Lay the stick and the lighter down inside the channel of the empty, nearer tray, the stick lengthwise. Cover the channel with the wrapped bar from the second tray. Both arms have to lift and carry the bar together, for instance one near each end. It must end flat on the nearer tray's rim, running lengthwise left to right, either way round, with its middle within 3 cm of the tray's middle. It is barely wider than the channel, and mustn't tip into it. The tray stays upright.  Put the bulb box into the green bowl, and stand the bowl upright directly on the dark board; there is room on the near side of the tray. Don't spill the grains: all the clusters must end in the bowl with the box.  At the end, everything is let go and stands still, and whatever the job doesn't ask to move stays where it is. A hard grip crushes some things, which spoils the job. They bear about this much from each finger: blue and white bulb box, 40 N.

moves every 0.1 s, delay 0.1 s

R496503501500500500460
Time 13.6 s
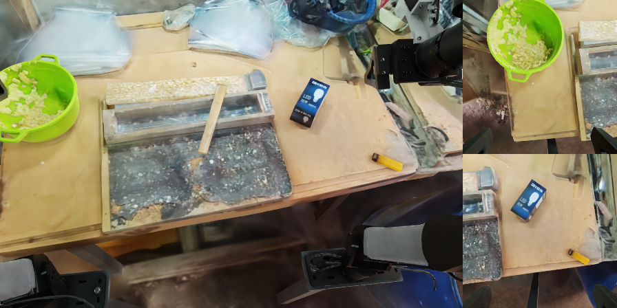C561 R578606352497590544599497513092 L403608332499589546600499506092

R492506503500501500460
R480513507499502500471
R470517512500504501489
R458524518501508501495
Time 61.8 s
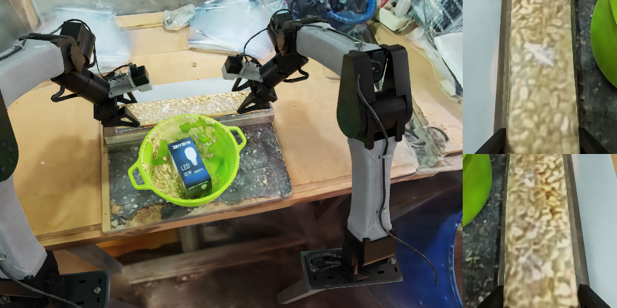C561 R511664380436576489480497598065 L450665367556583506516496401063

R498491499503497501490 L502498501
R498494499 L502499500
R498496500 L502500499
R498497500
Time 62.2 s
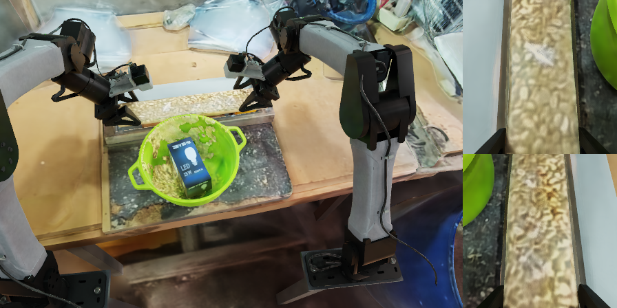C561 R511663380435576490480496598065 L451665367557582506516497401063

R498497500
R498497500
R498497501
R498497501
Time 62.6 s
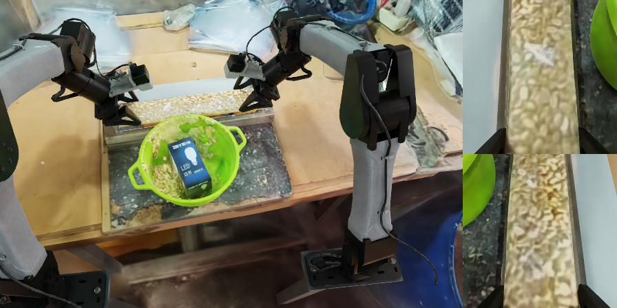C561 R511662380435576490479495598065 L451665367557582506515497401063

R497498501
R497499501
R497500501
R497500500
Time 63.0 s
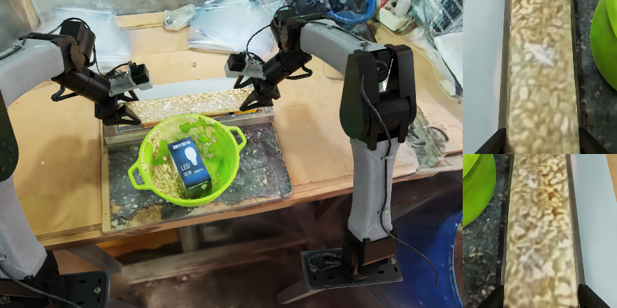C561 R512662380436576490479495598065 L451665367557582506515497401063

R497500500
R497500500
R498500500
R498500500
R498500500
R498500500
R498500500
R498500500
R498503501 L500503499
R498506501 L500506499
R498508501 L500508498500499500490
R498510501 L500510498
R498511501 L500511497
R498512501 L500512497
R498512500 L500511497
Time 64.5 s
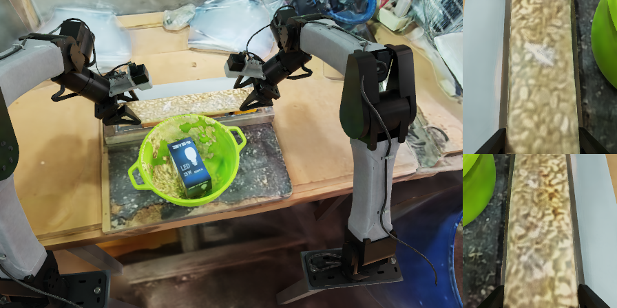C561 R512662380436576490479495598065 L451665368558581506515497401063

R498512500 L500511496
R498512500 L500511496
R498512499 L500511496
R498511499499499501525 L500509496498499501526
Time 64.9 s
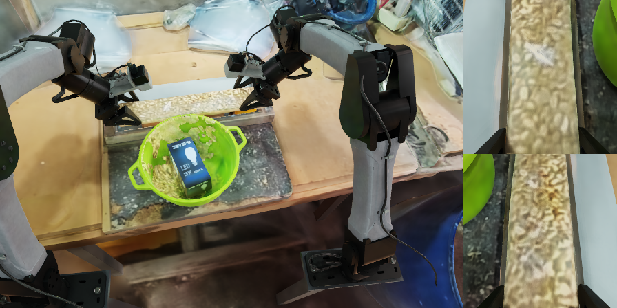C561 R512662380436576490478494597065 L451666368558581507515498401063

R498509500499499501525 L499506497498499502526
R500508501497502500517 L499504499498498502518
R507509503493506499500 L498505499498497503500
R509510503492508498500 L497505499498497503500
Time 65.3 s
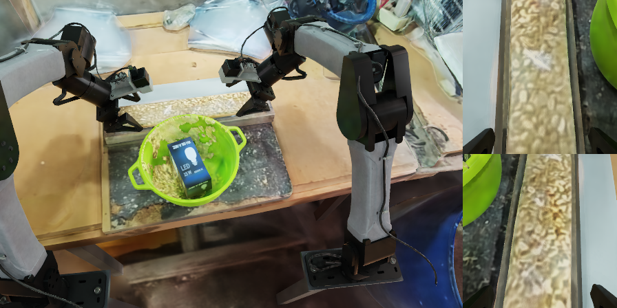C561 R508662379435575490470487595088 L452667367559580506513498401088

R509510503492508498500 L496504499498497503500
R508504502493507498500 L496497501500497502500
R506497501496505498500 L496491502501497502500
R503480500500503500500 L496476502504498502500
